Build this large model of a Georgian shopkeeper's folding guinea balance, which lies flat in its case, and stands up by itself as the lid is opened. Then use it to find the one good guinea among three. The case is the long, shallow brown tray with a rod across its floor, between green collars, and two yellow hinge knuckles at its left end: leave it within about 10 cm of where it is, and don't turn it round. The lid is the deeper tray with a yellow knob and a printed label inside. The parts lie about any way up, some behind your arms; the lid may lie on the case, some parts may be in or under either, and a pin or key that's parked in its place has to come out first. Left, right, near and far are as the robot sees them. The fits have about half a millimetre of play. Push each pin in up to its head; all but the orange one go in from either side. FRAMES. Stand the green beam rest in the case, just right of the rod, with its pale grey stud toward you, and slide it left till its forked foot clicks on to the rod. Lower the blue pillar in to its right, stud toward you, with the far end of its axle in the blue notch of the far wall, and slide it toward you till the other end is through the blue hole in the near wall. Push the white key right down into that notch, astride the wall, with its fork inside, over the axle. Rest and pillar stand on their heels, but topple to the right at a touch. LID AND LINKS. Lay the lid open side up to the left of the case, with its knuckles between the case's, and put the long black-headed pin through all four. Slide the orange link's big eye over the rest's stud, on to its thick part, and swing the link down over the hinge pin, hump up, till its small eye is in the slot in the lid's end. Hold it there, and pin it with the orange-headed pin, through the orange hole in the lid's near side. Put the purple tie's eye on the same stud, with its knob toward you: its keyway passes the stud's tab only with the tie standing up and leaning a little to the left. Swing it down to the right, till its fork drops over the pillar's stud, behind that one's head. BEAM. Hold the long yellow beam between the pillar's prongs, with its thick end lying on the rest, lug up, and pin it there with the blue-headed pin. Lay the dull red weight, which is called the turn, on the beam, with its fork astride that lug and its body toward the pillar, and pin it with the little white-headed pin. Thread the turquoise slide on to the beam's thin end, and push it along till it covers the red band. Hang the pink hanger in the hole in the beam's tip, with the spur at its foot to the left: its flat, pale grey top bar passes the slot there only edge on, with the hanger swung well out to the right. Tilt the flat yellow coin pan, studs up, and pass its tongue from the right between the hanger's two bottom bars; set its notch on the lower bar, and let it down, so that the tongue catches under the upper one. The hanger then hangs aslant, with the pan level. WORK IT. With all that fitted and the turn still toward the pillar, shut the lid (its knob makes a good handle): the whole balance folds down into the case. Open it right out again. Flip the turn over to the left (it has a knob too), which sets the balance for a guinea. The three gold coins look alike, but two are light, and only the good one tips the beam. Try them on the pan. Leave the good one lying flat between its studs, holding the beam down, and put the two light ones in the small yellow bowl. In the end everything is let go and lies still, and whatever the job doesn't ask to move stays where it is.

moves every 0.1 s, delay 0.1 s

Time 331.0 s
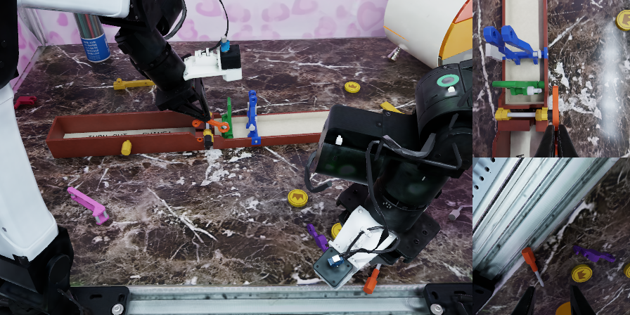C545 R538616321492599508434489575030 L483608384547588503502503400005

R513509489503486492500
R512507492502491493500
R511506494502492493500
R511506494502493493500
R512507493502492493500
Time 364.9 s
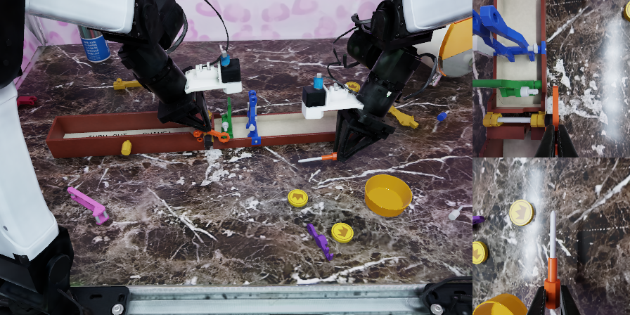C545 R540623372458587474501529596012 L483614384547588504502503400005

R476476505494526508500
R476476505494526508500
R475475507494525509500
R475475508494525509500
R475475508494525509500
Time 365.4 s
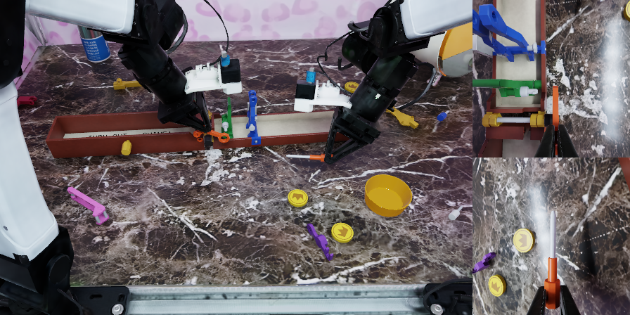C545 R535622370451584476528541586012 L483614383547588504503503400005

R475475508495525509500
R475475508495525509500
R475474509495526509500
R475474511495526509500
R475473511495525509500
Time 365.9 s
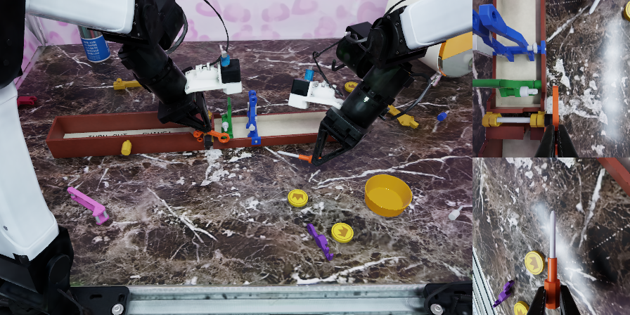C545 R529621368445582481552551568012 L483614383547588504503503400005

R475473511495525510500
R475473511495525510500
R475473511495525510500
R475472512496525510500
R475471513496525510500
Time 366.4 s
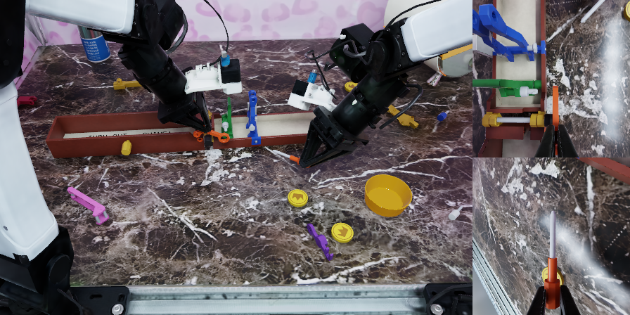C545 R524621366441580487570559542012 L483614383547588504503503400005

R476471513496525510500
R476472514497525509500
R477473515497525508500
R477473515497525508500
R477472517498526508500
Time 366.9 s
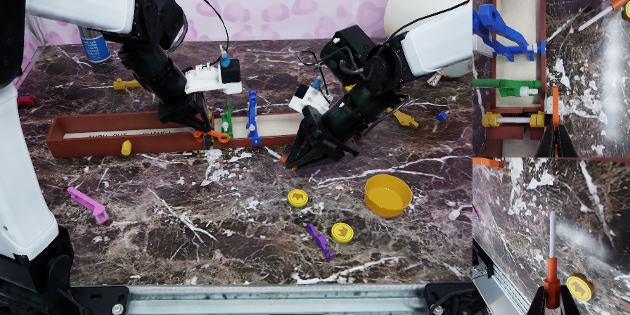C545 R518620364438578493577563512012 L483614383547588504503503400005

R478472516498526508500
R478471517498526508500
R478470517498526509500
R478470517498526509500
R478470516498526509500
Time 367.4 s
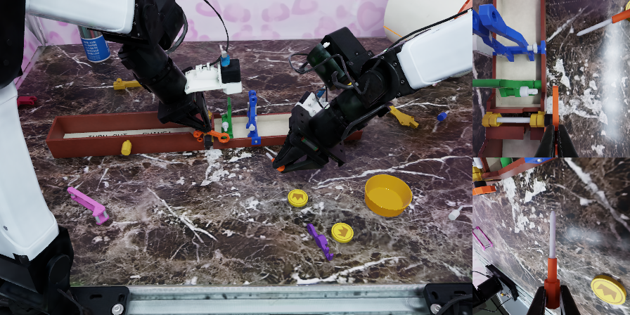C545 R513620363438579502577561481012 L483614383547588504503503400005

R478470516498526509500
R482470517501520509500
R484470517501518509500
R484470517502517509500
R483470515502517509500
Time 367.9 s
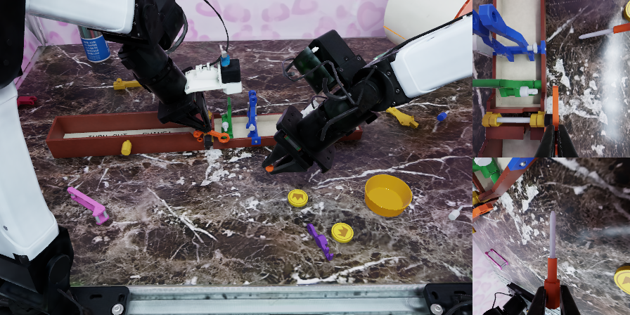C545 R509619362440580509570557457012 L483614383547588504503503400005

R481469514502517509500
R481468515502517509500
R481468516502517509500
R483467518504513510500
R484466519506509510500
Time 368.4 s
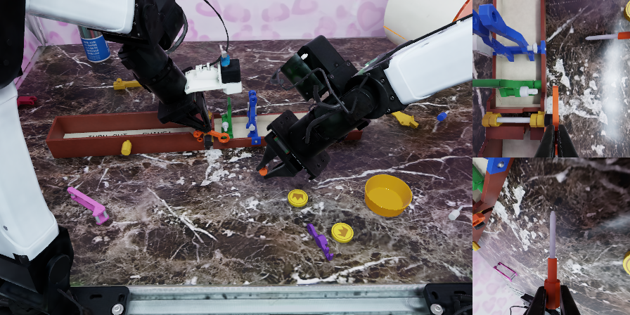C545 R507620361444582512562552441012 L483614383547588504503503400005

R485465520508505510500
R485465519509503510500
R485465518510502510500
R485466518510501510500
R486469516509501509500
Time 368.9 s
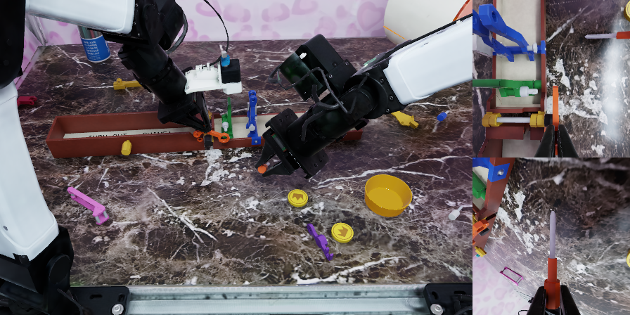C545 R505617363442580516557554439012 L483614383547588504503503400005

R490477511507500506500
R496489506503500503500
hold
R502503500
R502503499
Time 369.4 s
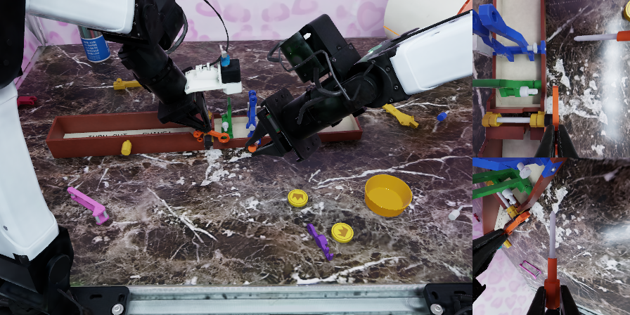C545 R502611366437575521554561442012 L483614383547588504503503400005

R501503499
R501503498
R501502498
R501502499
R501502498
R501502498
R501502498
R501502499 L500500503
R501502499 L500500506
R501502499 L500500506
R501502499 L501497510
L502493513503499500500
L502492515503499500500
L502493515
